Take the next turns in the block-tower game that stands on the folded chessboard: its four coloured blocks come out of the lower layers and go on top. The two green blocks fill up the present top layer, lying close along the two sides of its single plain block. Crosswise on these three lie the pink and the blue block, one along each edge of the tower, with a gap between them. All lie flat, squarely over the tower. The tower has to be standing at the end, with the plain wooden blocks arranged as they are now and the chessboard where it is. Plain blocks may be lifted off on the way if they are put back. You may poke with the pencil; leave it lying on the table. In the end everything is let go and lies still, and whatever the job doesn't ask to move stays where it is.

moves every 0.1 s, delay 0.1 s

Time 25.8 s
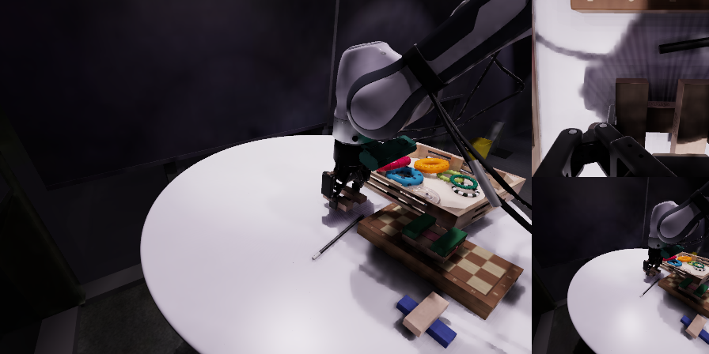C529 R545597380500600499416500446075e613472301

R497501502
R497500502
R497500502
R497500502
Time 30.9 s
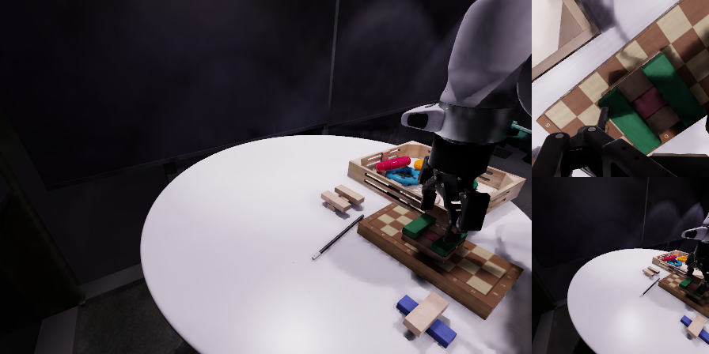C529 R574582338503600497491497400088e641447271

R502508501503478502500
R501506502503471502500
R501505502503466503500
R501503503503464503500
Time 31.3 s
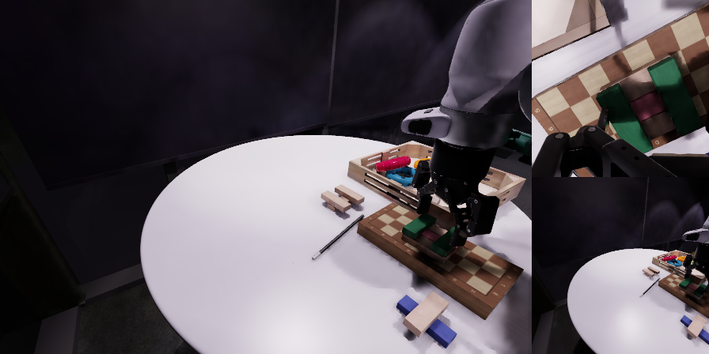C529 R574583337503600497513497401088e640447271

R501503502503463503500
R501503502503463502500
R501503502503474502500
R501503502503484502500
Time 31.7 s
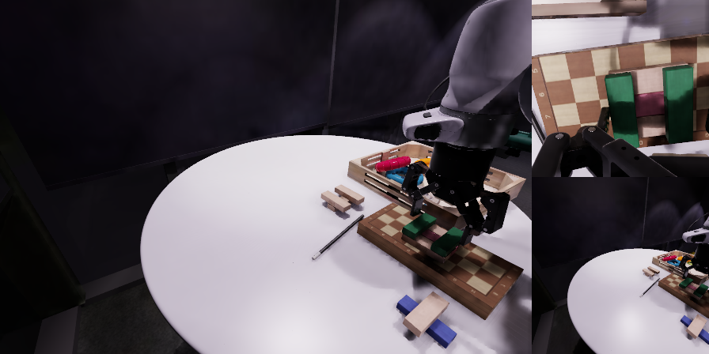C529 R574583337503600498546497411088e640447271

R500503503503492502500
R500503503503495502500
R500503503503497502500
R500503503503498502500
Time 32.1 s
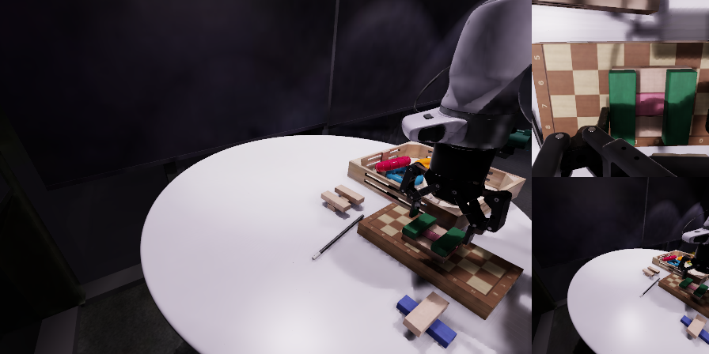C529 R574583337503600498553497416088e640447271

R501502502502498502500
R501501501
hold
hold
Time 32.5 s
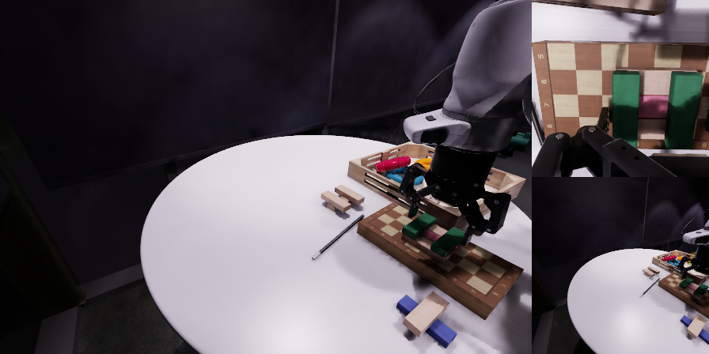C529 R574584338501600500555499417088e640447271

hold
hold
hold
hold
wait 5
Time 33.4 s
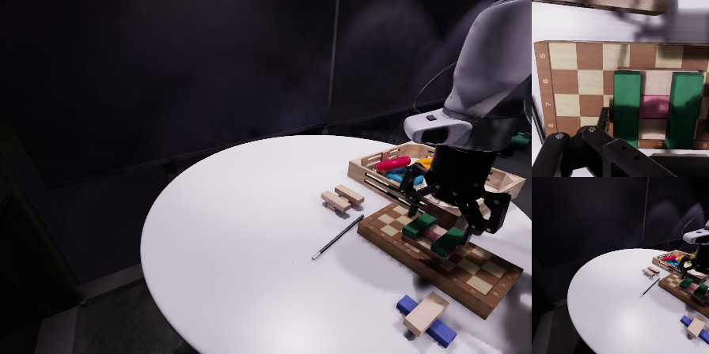C529 R574584338501600500555500417088e640447271

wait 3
R501505499
R500509500
R500512501
R498513502
R497515503
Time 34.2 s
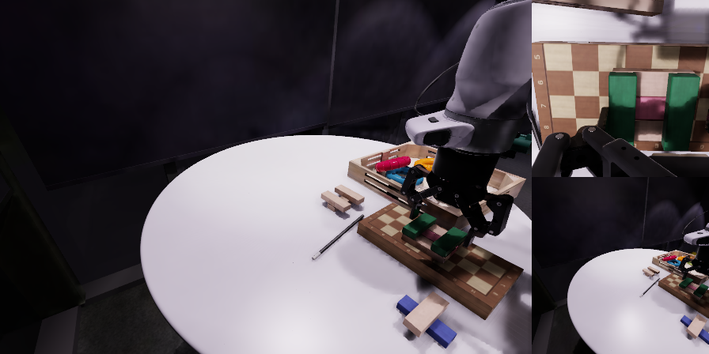C529 R575585337501600500555499417088e640447271

R497516504
R497515504
R497514504
R497512504
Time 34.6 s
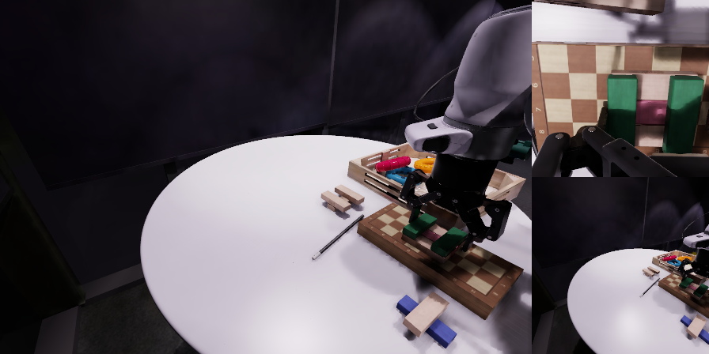C529 R575587337501600500555499417088e639448272

R497509504
R497508504
R497507505
R497506505
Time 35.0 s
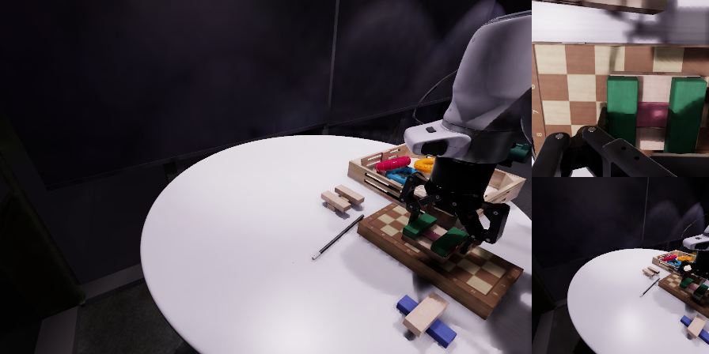C529 R575588337501600500555499417088e639448273

R497506504
R498506504
R498504503
R498502503
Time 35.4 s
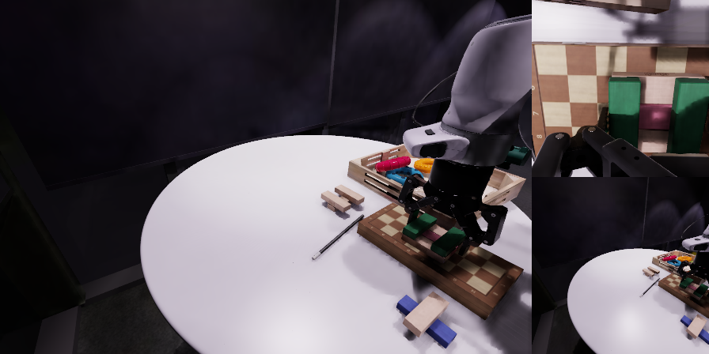C529 R574590337500600500555500417088e638448274

R498500503
R499498503
R499498503
hold
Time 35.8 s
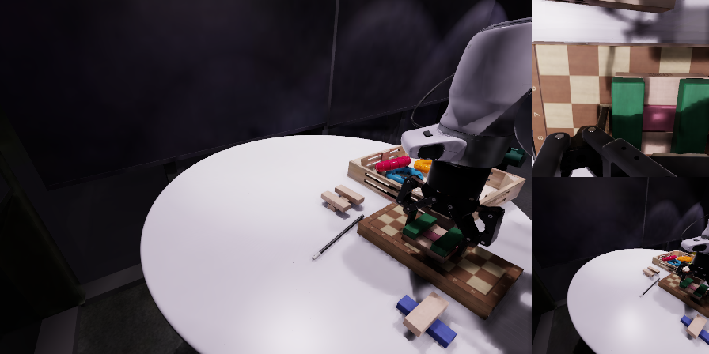C529 R574590338500600500555500417088e637449275

hold
hold
hold
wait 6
R501500498500501499460
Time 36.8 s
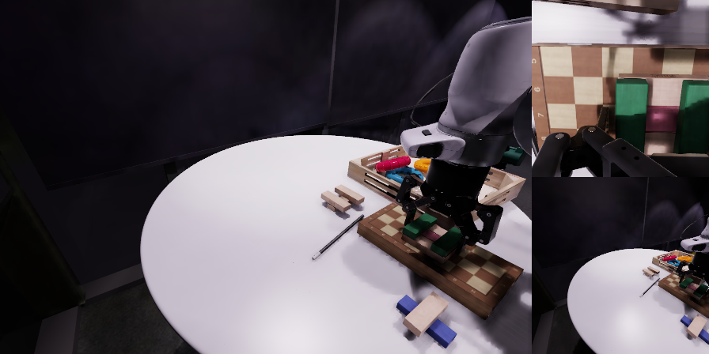C529 R574590338500600500555500417088e637449275

R500500499500501499460
R500500499500500500464
R499500499500500500474
R500500498500500500475
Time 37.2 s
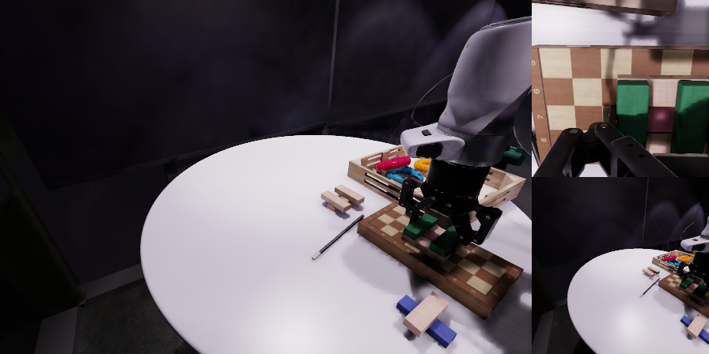C529 R574590338501600500555500416074e637449275

R500500498500500500475
R499500499
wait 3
R500494498
R501488498
R501478499
R501468499
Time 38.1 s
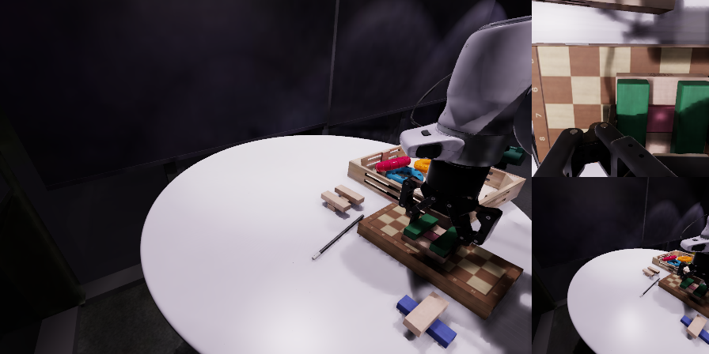C529 R574590338501600500555499416074e638448274

R487468496
R473471491
R463478488
R456488485
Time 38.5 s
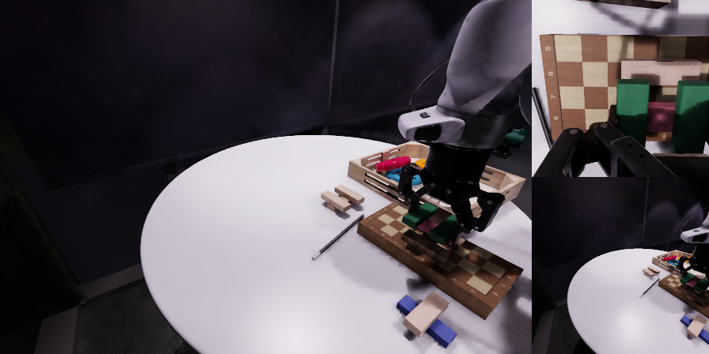C529 R570582337502600501555500416074e639447271

R454495486
R455501488
R455509490
R454515491
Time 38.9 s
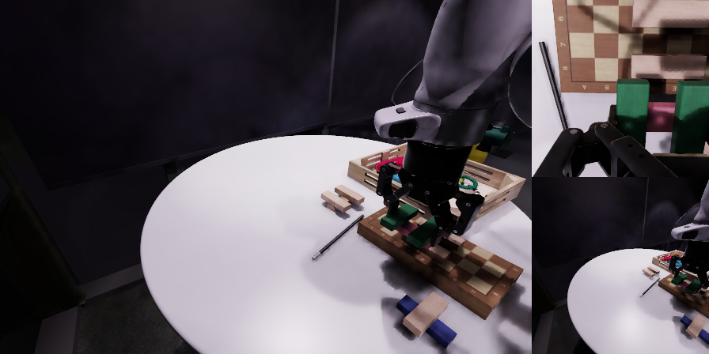C529 R558579332501600501555500416074e636448272

R457518492
R462525494
R469528497
R475529499
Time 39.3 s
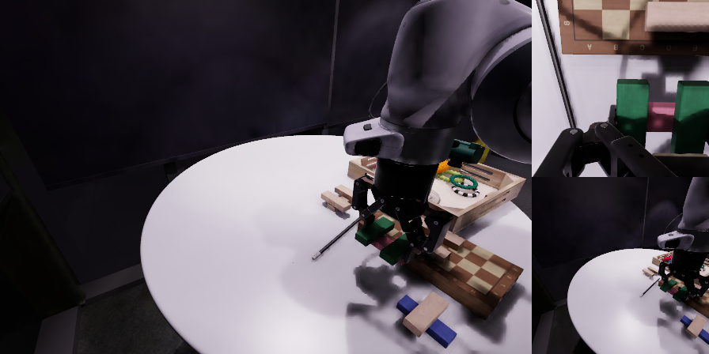C529 R547584328502600500555499416074e629451276

R478526501
R480522502
R484518503
R488515503501500503490
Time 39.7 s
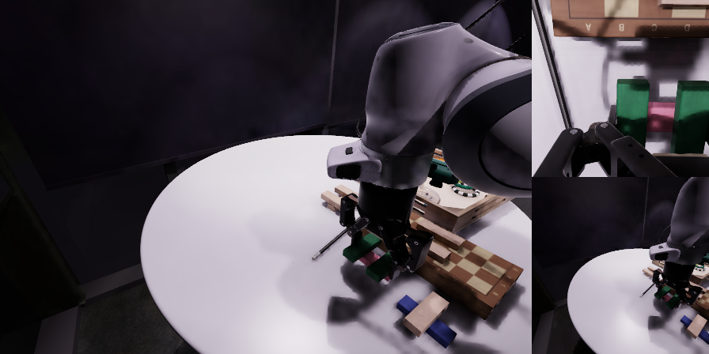C529 R543592327503600499554498416074e623455280

R490513504501500503490
R492510504501500503490
R492510504501500503490
R493510504501500503490
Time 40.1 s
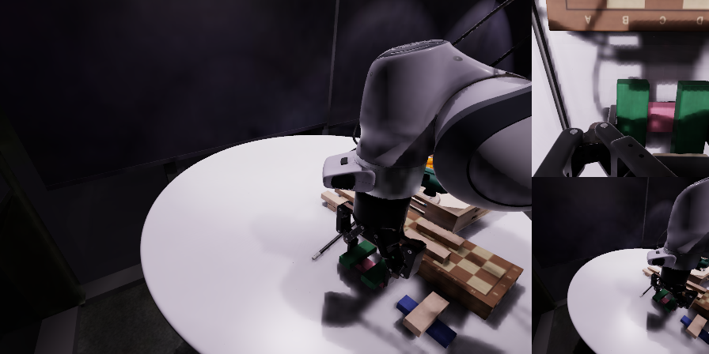C529 R542595327503600499554497416074e621456282

R493510504501500503490
R494507504501500503490
R494505504501500503490
R494502505502500503490
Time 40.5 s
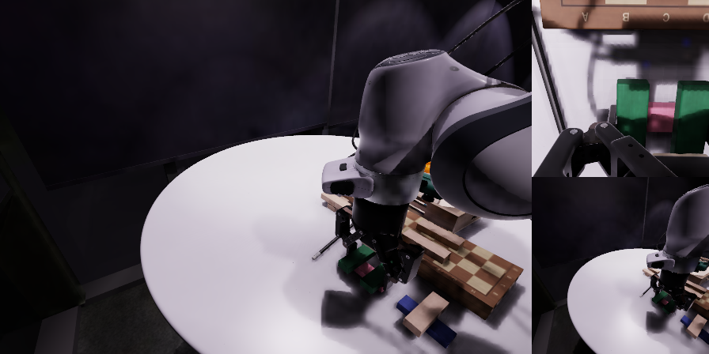C529 R542597327503600499554497416074e620457283

R494501505502500503490
R494501505
R494501504
R496502503
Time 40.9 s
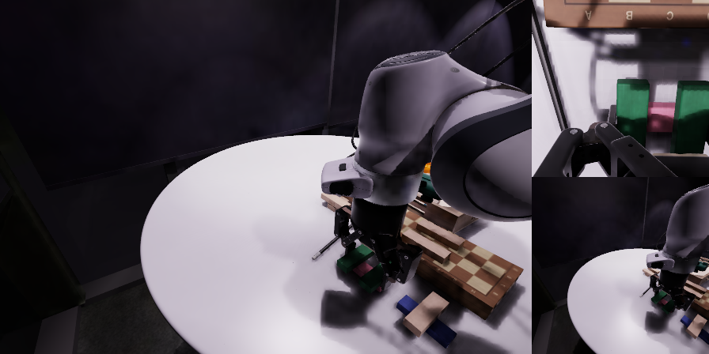C529 R541597327502600500554499416074e619457283

R498502502
hold
hold
hold
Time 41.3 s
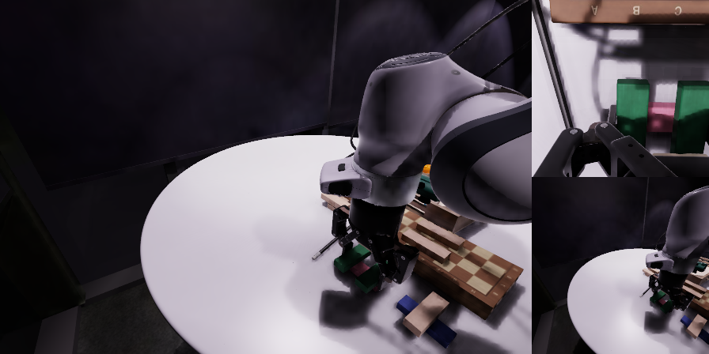C529 R540598328501600500555500416074e619458283

hold
hold
R502500500500500500514
R502500500499500500514
R502500500499500499514
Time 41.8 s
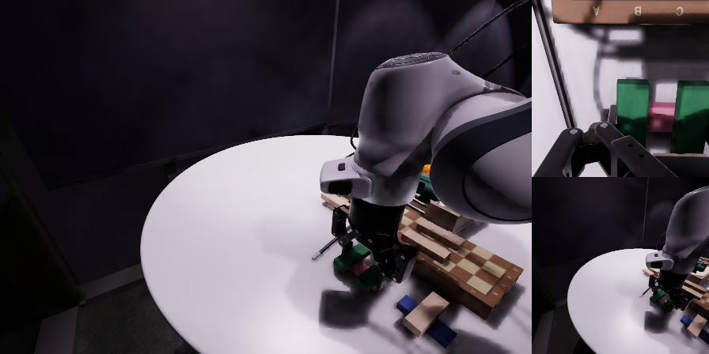C529 R540598328500600501554500416077e619458283

R501500499499499500506
R500500498
R499499497
R499499497
R500499498
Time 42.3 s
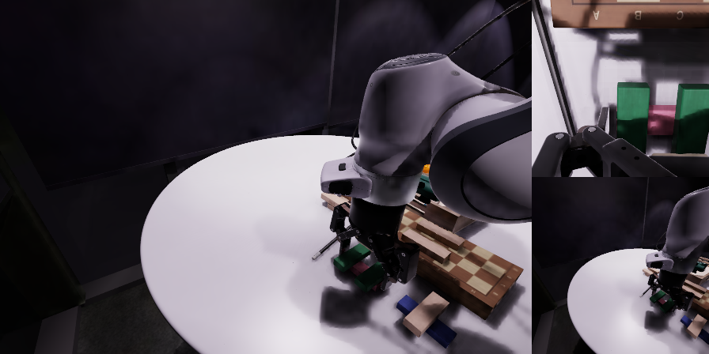C529 R540598328501600500554500416088e619458283

hold
hold
hold
R500489499
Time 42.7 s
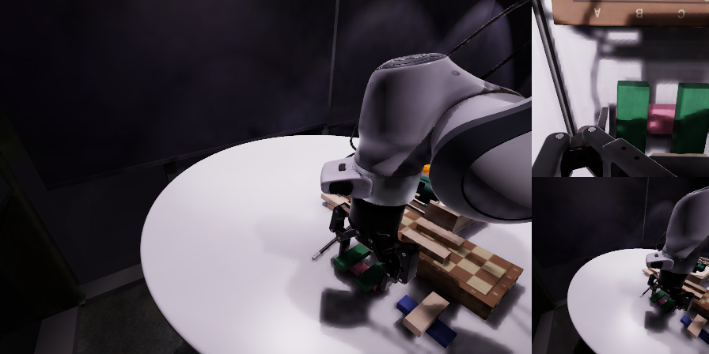C529 R540598328500600500555500417088e619458283

R500479499
R501460509500509499500
R503443518500518499500
R504438535500525499500
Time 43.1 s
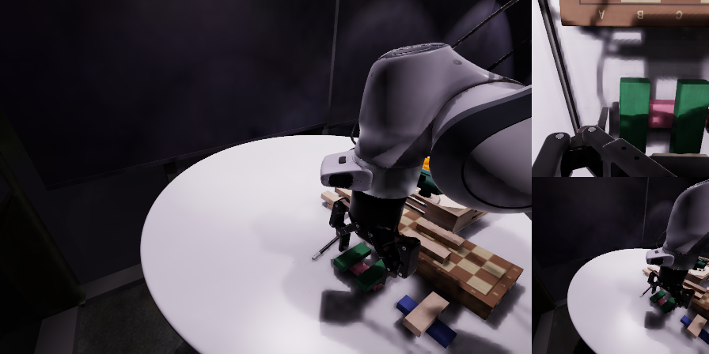C529 R540594329500600500553500415088e621456282

R506441548500528499500
R507457553500527499500
R506473552499525499500
R504485548499523498500
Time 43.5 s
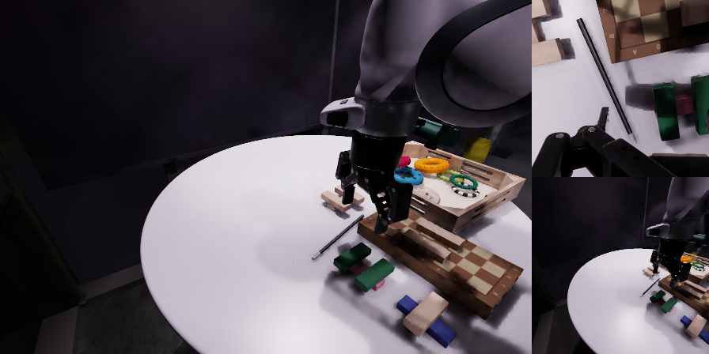C529 R541577343499600501531501405088e626454281

R502495547498522498500
R499501548498522498500
R498505549498522499500
R498511550499522499500
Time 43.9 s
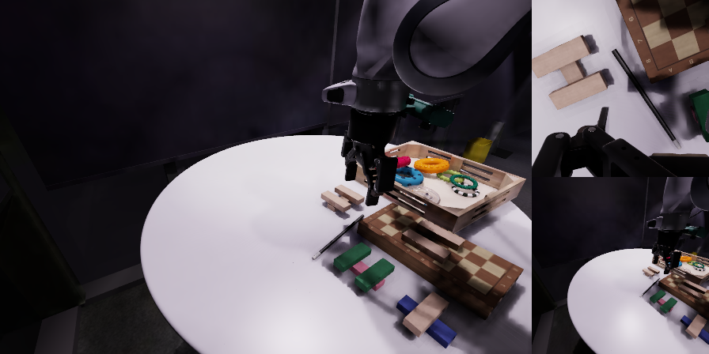C529 R544574357500600501512501401088e625456285

R498516549499522498500
R498520547499521498500
R496516533499516498500
R495519527499515498500
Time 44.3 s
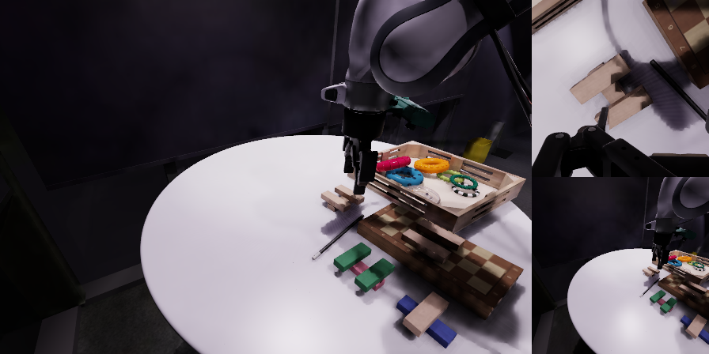C529 R545578371500600501493501400088e621461292

R495520520499514498500
R496521518499514499500
R497520517499512499500
R497518516499511499500
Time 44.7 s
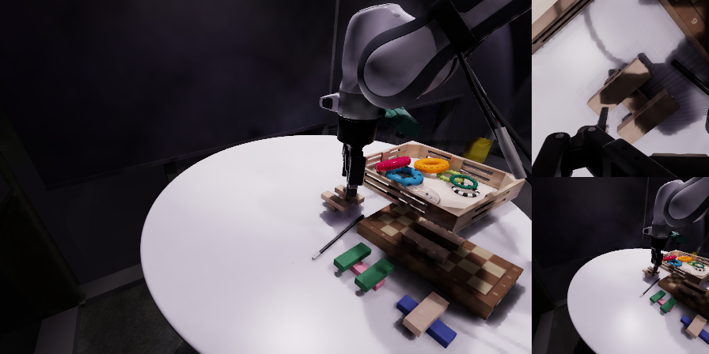C529 R545584376500600500481500402088e618465296

R496514515500510499500
R495511513501508499500
R495510510501510499500
R495510507501513500500
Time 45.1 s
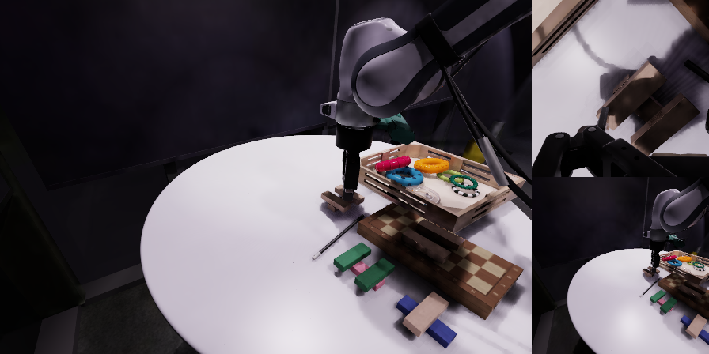C529 R546588379501600499475499403088e616468299

R495510506501515500500
R495511505501516500500
R495508505502523499500
R494505505502530499500
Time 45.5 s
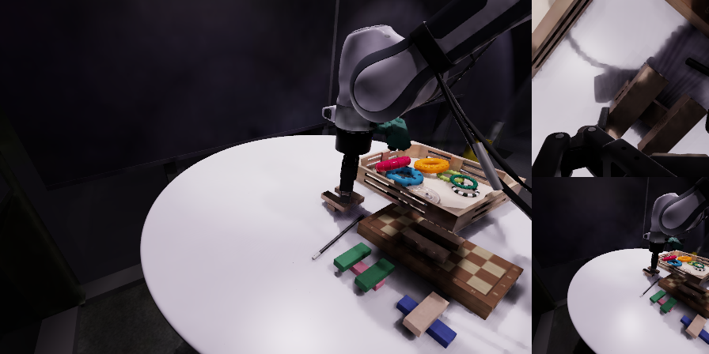C529 R546591379500600498462498407088e615469300

R493503505502535499500
R493501505502537499500
R494501505502538499500
R495501504502539499500
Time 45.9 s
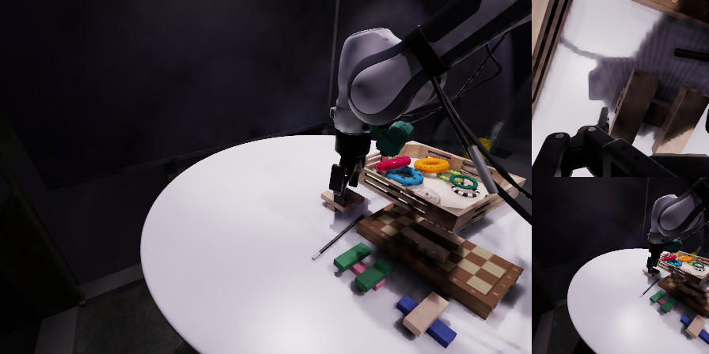C529 R546592380500600498435498424088e614470299

R495501504502528499500
R495501503502517499500
R496501503502509499500
R496501503502506499500
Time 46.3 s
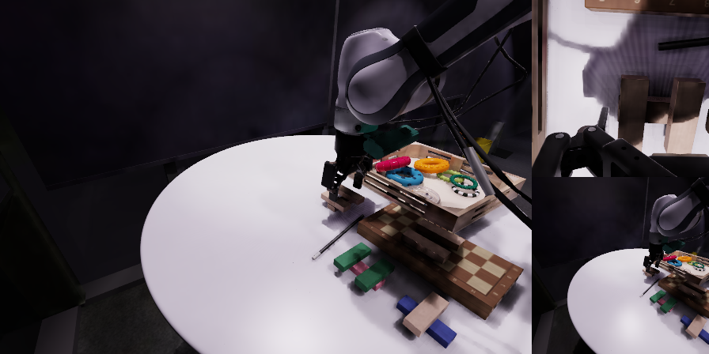C529 R545592380500600498418498442088e613470298

R496501504501504499500
R496501503501503499500
R496501503
R497501502
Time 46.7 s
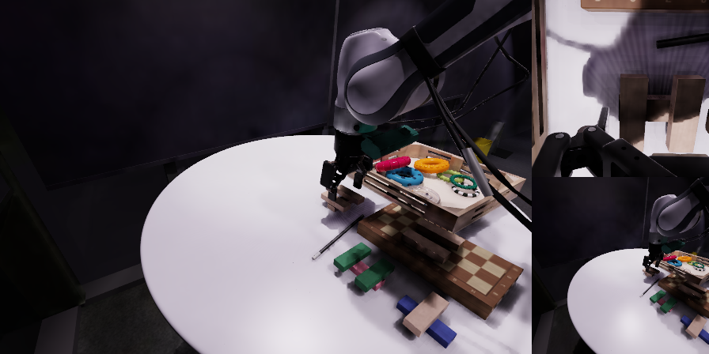C529 R545592380500600498416499445088e612470298

R498501501
hold
hold
hold
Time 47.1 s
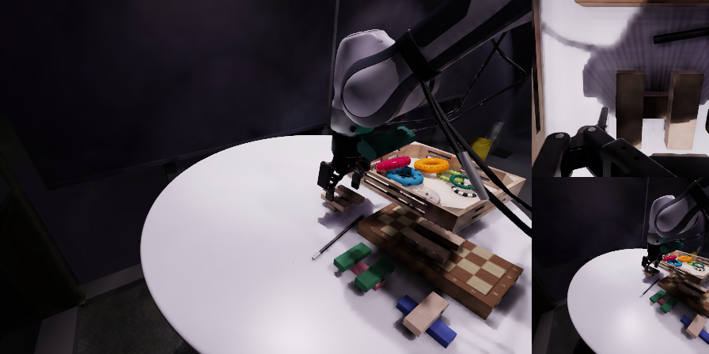C529 R544592381500600499416500446088e611471298

R502499499
R501499499
R501499498
R501499498
R501499498
R501499498
R501507498
R500514499
R500517499
R499519500
R498515501
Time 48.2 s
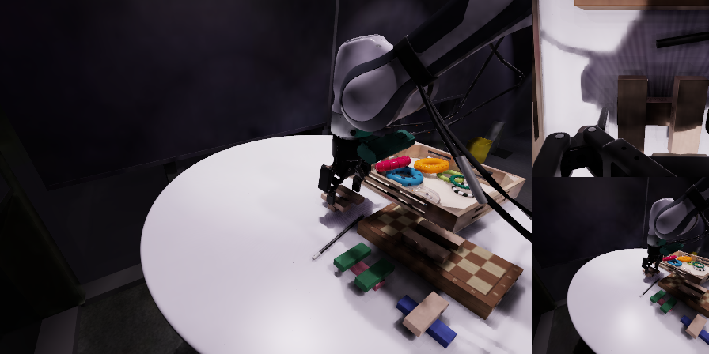C529 R545595380502600498416500446088e610472299

R497511503
R495506504
R495504505502500502500
R495503505502500502500
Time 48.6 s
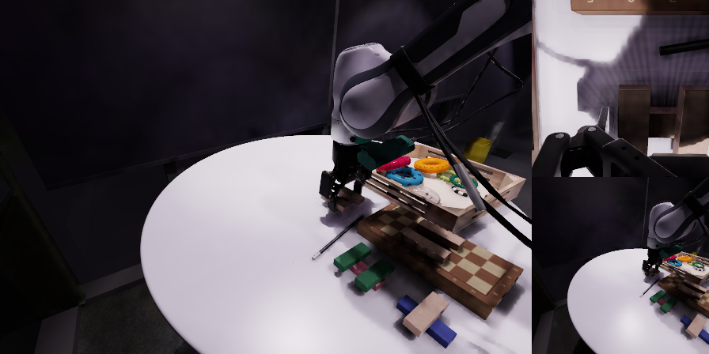C529 R546598379502600497416501446088e609473299

R495503504502500502500
R495503504502500502500
R496503503
R497502502
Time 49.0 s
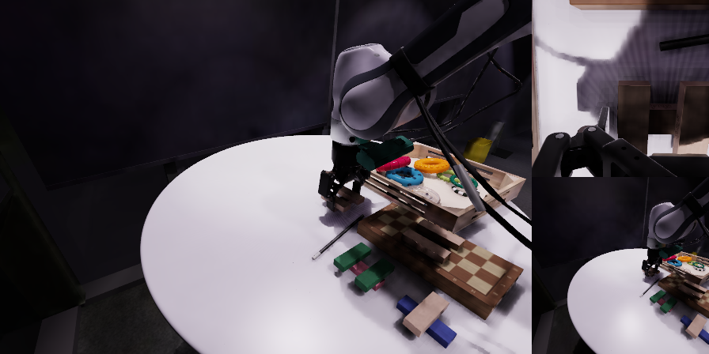C529 R545598380502600498416500446088e609473299

R498501500
hold
hold
R501499500500500500461
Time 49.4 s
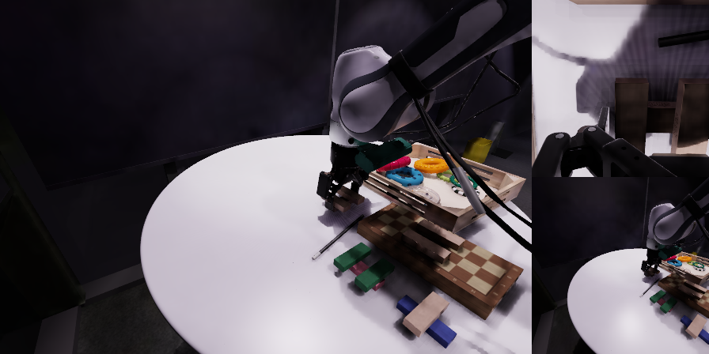C529 R544599381501600499416500446088e609474299

R501499500500500500461
R501499500500500500464
R501500500500500500474
R501500500500500500474
